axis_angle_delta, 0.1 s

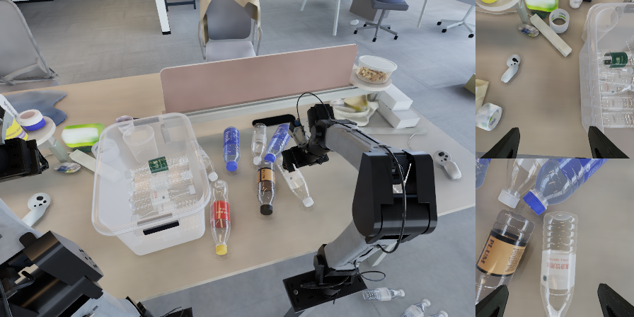R 341 -284 120, 42 5 -90, 9 -100 -2, 92. L 305 387 339, 54 3 -84, 6 -100 1, 70. Camera -115 45 719, 65 -18 -74, -26 -97 0

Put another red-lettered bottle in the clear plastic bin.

right position: -1.0 -0.9 -1.2; rotation: -0.21 0.36 -0.91 2.8; gripper: 9.2
left position: 0.0 0.0 0.0; rotation: 0.64 -0.62 -0.45 0.2; gripper: 7.0
